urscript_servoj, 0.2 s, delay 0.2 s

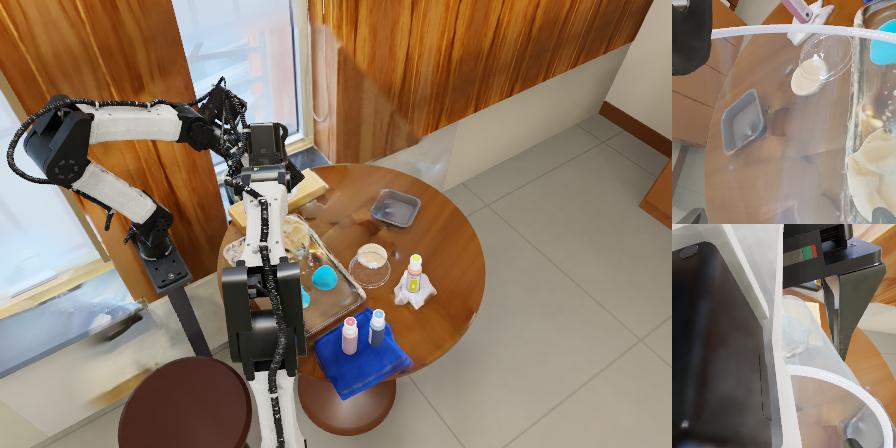R joints 63 113 102 -33 2 -37, 255 177 219, 36 63 -69, 89 -2 45, 57. L joints 11 65 37 -23 52 88, 286 232 166, 53 -69 -49, -78 -18 -60, 76. Camera -37 -503 944, 35 54 -76, 84 -54 0
servoj([1.1010, 1.9738, 1.7843, -0.5735, 0.0352, -0.6379]) # right
rq_move(99) # right
servoj([0.1953, 1.1360, 0.6415, -0.3998, 0.9025, 1.5359]) # left
rq_move(48) # left

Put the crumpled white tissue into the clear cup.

servoj([1.0895, 1.7146, 1.5869, -0.6396, 0.0481, -0.5275]) # right
rq_move(103) # right
servoj([0.1953, 1.1360, 0.6415, -0.3998, 0.9023, 1.5389]) # left
rq_move(76) # left
